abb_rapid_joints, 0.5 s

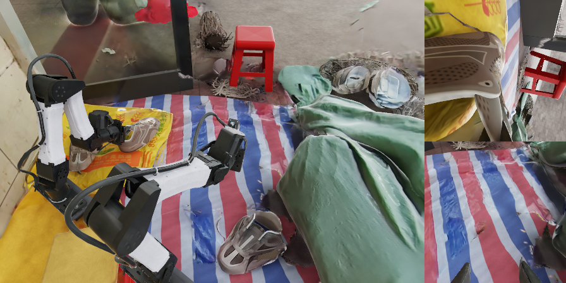R joints -2 79 46 -5 -17 -12, 395 -192 309, 76 28 -59, 34 -94 -2, 41. L joints 15 117 20 67 3 -92, 371 322 143, 85 18 -49, 47 16 87, 5. Camera -107 -495 969, 55 41 -72, 60 -80 0
T_ROB_R: MoveAbsJ [-2.0,79.5,46.3,-5.5,-17.4,-12.3], vmax, fine, tool0;
T_ROB_R: g_MoveTo 41.4;
T_ROB_L: MoveAbsJ [15.2,116.6,20.0,66.6,3.1,-92.0], vmax, fine, tool0;
T_ROB_L: g_MoveTo 5.3;

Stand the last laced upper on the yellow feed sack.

T_ROB_R: g_MoveTo 41.6;
T_ROB_L: MoveAbsJ [15.2,117.7,20.1,67.5,3.1,-92.0], vmax, fine, tool0;
T_ROB_L: g_MoveTo 19.9;
